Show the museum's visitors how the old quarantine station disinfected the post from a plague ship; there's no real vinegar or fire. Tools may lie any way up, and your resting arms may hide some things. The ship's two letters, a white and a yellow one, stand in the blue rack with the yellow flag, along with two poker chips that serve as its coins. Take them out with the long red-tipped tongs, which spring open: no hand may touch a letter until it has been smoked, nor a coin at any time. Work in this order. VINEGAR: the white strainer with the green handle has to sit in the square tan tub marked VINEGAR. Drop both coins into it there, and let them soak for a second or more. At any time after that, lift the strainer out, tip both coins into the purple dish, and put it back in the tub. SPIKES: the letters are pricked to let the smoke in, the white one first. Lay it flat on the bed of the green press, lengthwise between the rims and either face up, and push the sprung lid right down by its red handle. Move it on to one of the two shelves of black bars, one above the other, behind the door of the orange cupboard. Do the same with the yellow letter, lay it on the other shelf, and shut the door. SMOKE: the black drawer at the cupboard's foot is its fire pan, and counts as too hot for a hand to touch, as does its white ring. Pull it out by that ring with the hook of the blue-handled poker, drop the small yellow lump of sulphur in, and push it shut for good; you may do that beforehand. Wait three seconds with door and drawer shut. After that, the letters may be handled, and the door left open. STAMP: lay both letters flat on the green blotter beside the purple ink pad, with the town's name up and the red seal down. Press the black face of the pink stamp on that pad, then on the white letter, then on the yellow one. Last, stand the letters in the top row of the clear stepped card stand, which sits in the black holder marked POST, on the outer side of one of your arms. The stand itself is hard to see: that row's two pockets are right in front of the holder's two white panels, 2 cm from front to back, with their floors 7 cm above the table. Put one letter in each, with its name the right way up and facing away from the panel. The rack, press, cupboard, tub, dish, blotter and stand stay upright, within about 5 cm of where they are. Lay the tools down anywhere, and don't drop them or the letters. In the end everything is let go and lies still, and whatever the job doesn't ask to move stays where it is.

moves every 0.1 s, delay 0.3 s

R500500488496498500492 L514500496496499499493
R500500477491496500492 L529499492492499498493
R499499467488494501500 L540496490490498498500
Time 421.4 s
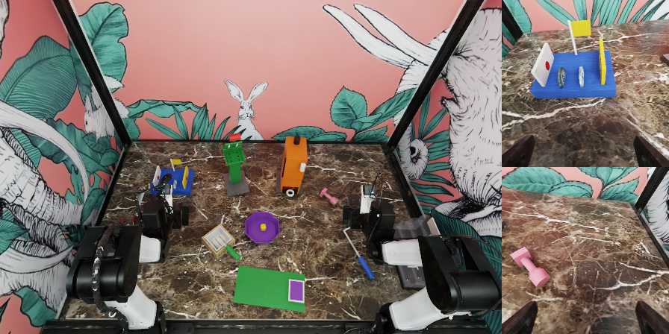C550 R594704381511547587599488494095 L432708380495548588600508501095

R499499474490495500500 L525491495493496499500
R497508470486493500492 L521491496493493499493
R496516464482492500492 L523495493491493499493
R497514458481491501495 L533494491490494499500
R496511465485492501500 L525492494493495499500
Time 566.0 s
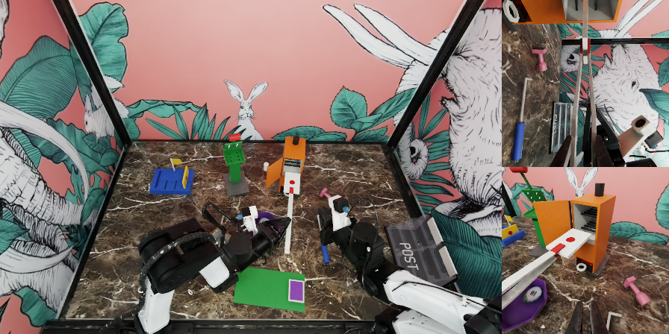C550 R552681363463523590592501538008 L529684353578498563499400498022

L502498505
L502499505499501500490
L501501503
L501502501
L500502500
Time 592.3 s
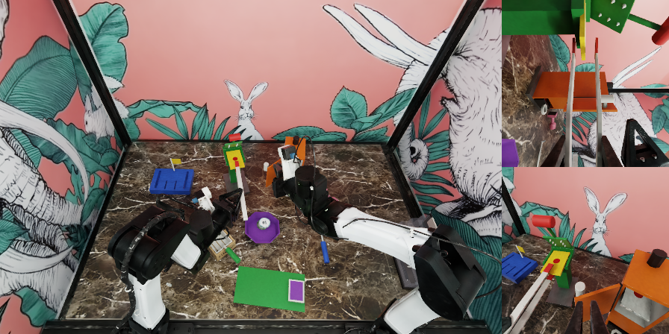C550 R517661388461525589592500540008 L493683377556499583499400500032

R479490514497501499500
R478489515497501498500
R471483520
R476486515498500499500
R475495515496501497500 L500498495
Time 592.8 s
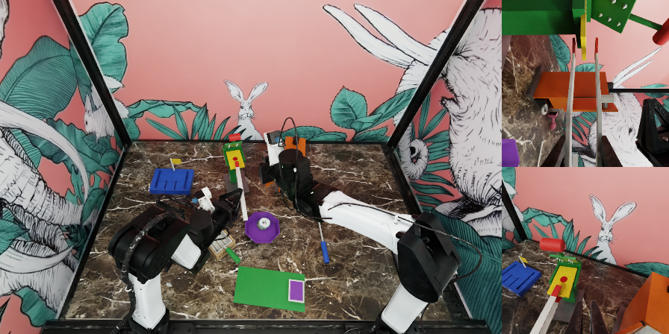C550 R507654396461526588591500540008 L493684377556499583499400500032

R472502517493501495500 L500496491
R465503521492501495500 L500495486500499500500
R467505523492501495500 L501491485
R471505525493501496500 L501487486503498499500
R479506521495501496500 L500488490503498499500
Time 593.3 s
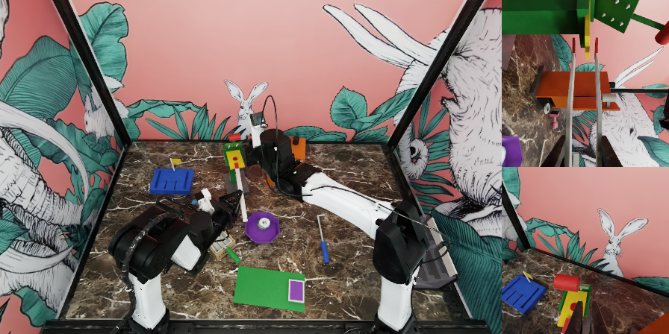C550 R494646407460526588591501541008 L493685375556501583500400501032

R485511524496501497500 L501490485502498499500
R489516525496501497500 L502490481502498498500
R491514525497501498500 L502488481503498498500
R496517516496500497500 L503489482503499498500
R501517507495500497500 L503491484502499498500
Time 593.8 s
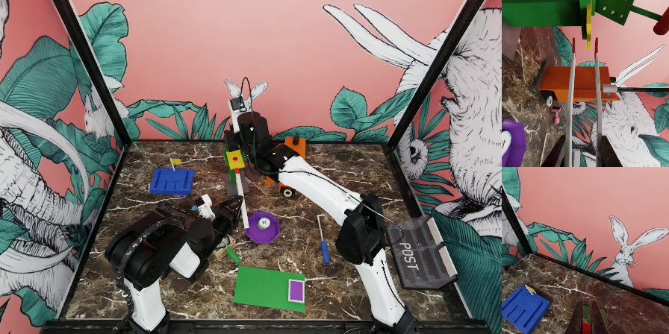C550 R482645417460528587591501541008 L495685369555502583500400502032

R502513501495500498500 L505491483
R500507500497500499500 L505491486502500498500
R499507500 L503491489
R498508501 L501492491502500499500
R498509501 L501492492
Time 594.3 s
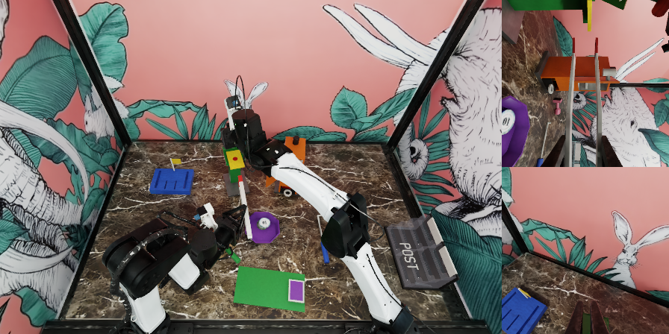C550 R481649421461531587591500541008 L497685363556502583500400502032

R500509498497500499500 L501491494
R501509496497499499500 L501492496
R502509494497499499500 L500493498
R502507494497499499500 L499493498
R502505494497499499500 L500493498
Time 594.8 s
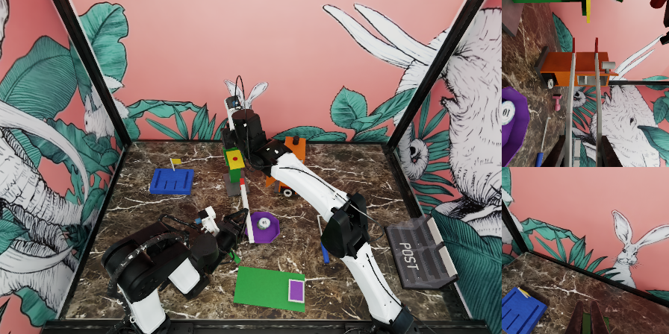C550 R481650421461532587591500541008 L498685360556501583500400501032

R502505495497500499500 L500493498
R502505495497500499500 L500494498
R502505494496500499500 L500496499
R503505495496500498500
R503505496496500498500
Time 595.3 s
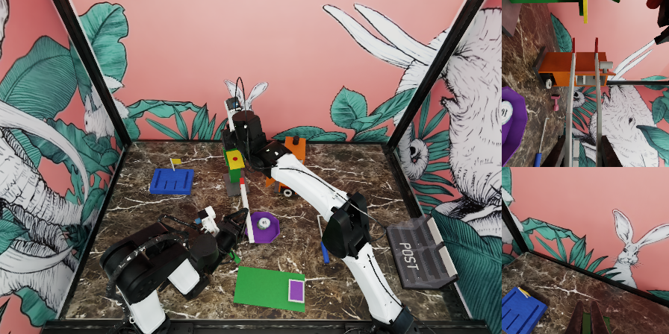C550 R481650421461531587591500541008 L498683360556500583500400500032

R503505496497500498500
R503504497
R502503498
R502502499
R501501500
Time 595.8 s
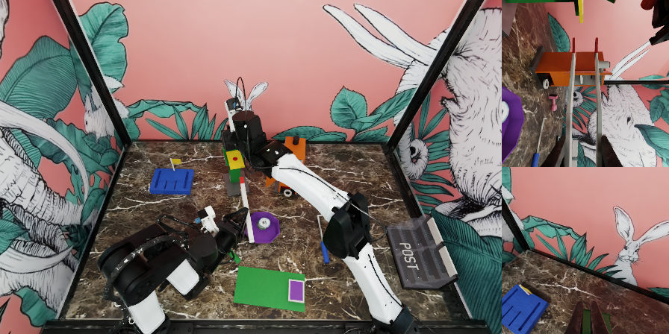C550 R482651420461533586591501541008 L498682359556499583499400499032

hold
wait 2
R503509492498501499500
R506518482496501497500
R509526477494502497500
R509529478495503497500
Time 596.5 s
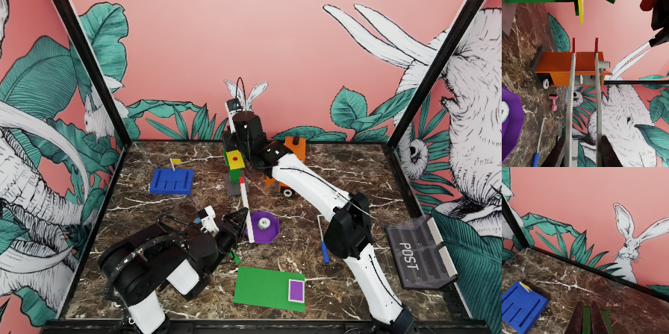C550 R482652419461535585591501542008 L498682359556499583499400499032

R507531482496503499500
R506532485497503499500
R504521493
R503519496
R503517497501502501500
